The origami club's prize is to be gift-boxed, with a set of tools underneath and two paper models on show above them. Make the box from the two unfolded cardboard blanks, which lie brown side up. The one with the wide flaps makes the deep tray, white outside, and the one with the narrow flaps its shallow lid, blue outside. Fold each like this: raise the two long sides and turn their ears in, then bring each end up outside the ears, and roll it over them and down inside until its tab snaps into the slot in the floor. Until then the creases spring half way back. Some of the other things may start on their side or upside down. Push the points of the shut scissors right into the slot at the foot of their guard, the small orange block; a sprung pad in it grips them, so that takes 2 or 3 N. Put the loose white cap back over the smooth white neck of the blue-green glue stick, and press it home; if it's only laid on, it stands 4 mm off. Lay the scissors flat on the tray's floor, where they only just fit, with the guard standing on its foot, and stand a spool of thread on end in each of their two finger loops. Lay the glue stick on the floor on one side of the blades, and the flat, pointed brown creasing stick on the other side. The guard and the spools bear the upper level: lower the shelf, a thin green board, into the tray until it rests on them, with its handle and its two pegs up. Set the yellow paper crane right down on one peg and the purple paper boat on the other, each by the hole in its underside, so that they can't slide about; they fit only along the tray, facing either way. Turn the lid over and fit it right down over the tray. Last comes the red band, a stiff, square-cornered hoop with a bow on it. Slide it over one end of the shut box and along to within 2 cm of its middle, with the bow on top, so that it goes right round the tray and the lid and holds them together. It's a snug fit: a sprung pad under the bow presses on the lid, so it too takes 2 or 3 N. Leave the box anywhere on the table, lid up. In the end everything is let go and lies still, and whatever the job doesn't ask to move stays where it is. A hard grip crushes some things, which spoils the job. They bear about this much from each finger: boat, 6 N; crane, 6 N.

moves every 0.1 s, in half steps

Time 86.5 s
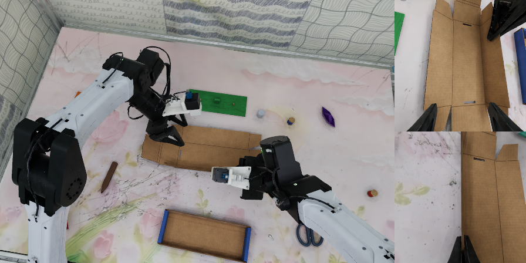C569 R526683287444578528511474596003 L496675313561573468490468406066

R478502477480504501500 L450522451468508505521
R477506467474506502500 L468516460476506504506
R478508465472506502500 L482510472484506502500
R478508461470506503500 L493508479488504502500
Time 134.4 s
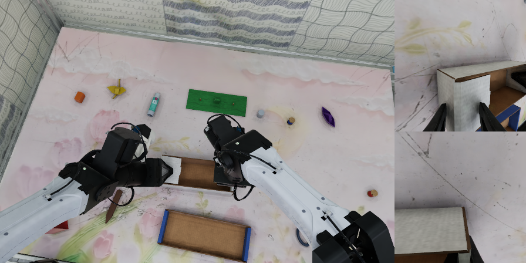C569 R529685285505600500599495488009 L484680289555581522583446490042

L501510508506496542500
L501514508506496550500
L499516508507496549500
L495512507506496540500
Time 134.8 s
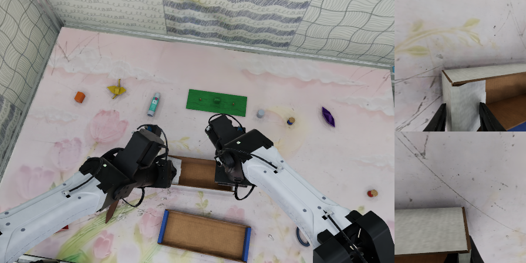C569 R530685285506600500599494488009 L485683289535591525594467488042

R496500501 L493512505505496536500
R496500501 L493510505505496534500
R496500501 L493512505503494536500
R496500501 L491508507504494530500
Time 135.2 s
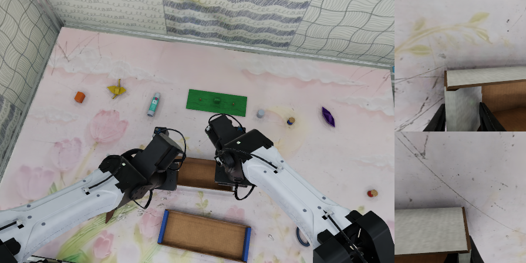C569 R530685285506600500599494488009 L485686289520595526598483488042

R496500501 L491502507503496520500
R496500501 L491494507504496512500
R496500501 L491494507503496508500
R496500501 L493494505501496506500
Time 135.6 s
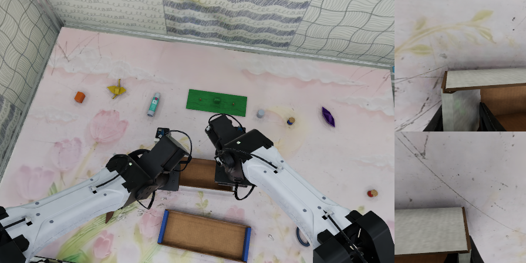C569 R530685285506600500599494488009 L485686289516595527598487488042

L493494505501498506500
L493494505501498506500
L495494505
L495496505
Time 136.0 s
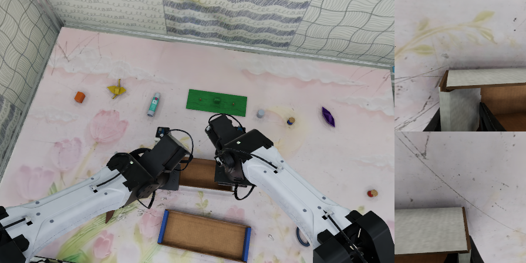C569 R529685285505600500599495488009 L484686289514595526599489489042

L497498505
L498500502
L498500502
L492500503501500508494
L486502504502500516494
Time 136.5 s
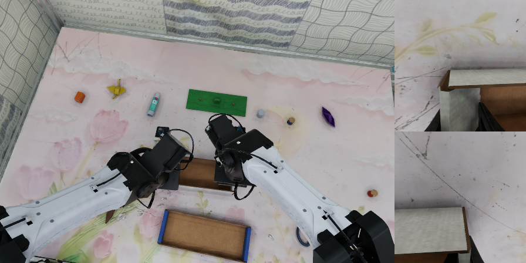C569 R529685285505600500599495487009 L484685289512596527599491489038

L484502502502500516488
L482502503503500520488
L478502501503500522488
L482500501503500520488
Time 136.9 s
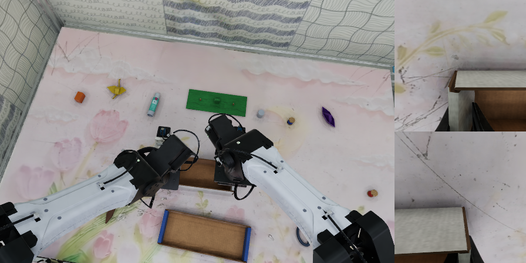C569 R529685285505600500599495487009 L482686290502596528599501489021

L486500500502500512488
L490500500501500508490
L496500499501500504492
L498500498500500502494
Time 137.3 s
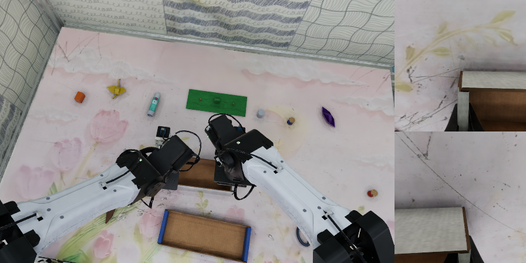C569 R529685285505600500599495487009 L480686290499596529599505489009

L500500498500500502495
L500500498500500500495
L500500500500500500495
R502500500500500500522 L500500500500500500523
R500500498500500500522 L502500500500500500523
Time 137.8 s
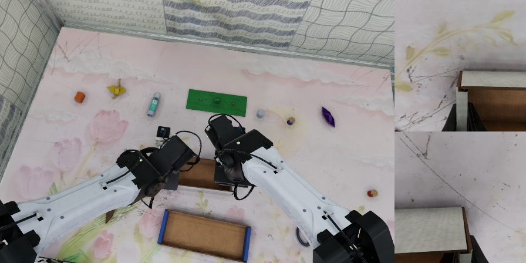C569 R529686285505600500599495488022 L480686290498596529599505489021

R499466496500500500514 L502466498500500500516
R498430498 L499432496
R498398498 L499402494
R496376501505502503500 L495386491
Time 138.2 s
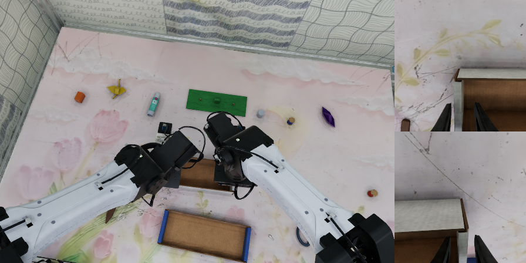C569 R529680284506600498599493488030 L482677290499596529599505489030

R529396477509500505500 L458412516502502498500
R562428452509496505500 L421450542502504500500
R600468426511494504500 L385488568500508502500
R617494430517490506500 L373508586502514500500
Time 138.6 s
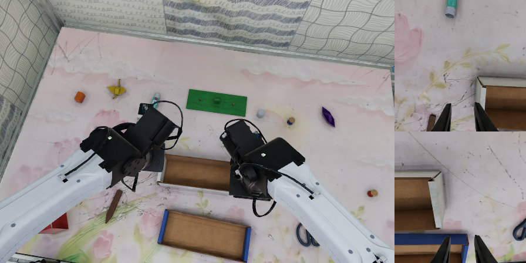C569 R539672273506600499599494489030 L469669299497595531600505492030

R621508441523488507500 L382514591503522495500
R612508453530484510500 L393512597509528493500
R607508459532482511500 L402510604511530490500
R607508459532480509500 L407516607511532492500
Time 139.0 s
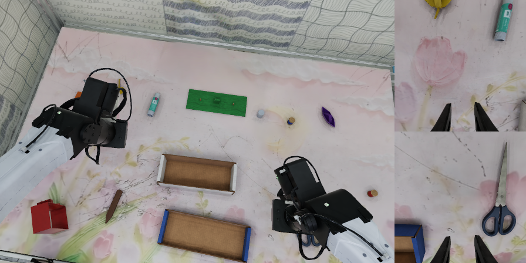C569 R562676257505600505599496491030 L447672314499595531599505490030

R594506468529478508500 L408516615513532492500
R579506472526476508500 L407506621517532489500
R553502488522478509500 L405500624519532489500
R534500495519478507500 L403500624519532489500
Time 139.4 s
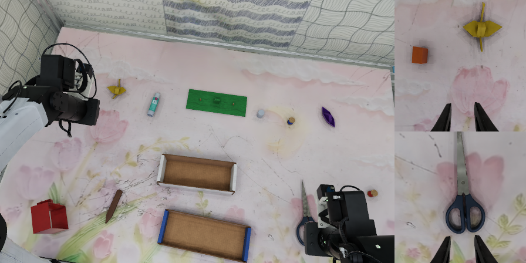C569 R577678249504599513600497494030 L428675331503594534599503484030

R509494509515480508500 L417500608517530491500
R498490514513484508500 L431502591515528492500
R491488522513490508500 L455500565511524492500
R491490520511494506500 L471498549509522493500
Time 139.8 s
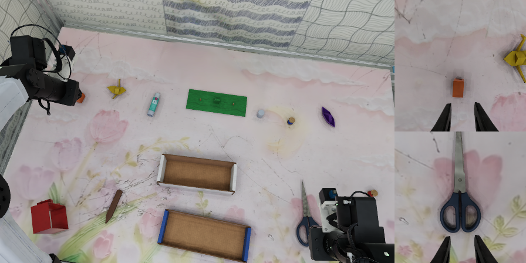C569 R578679248503599515600497500030 L415677346506592538597503477030

R491490520511496506500 L490498526505518493500
R491490518511496506500 L500498512505514493500
R492490515509496507500 L505498503503510493500
R496492511507498505500 L505498503503508493500
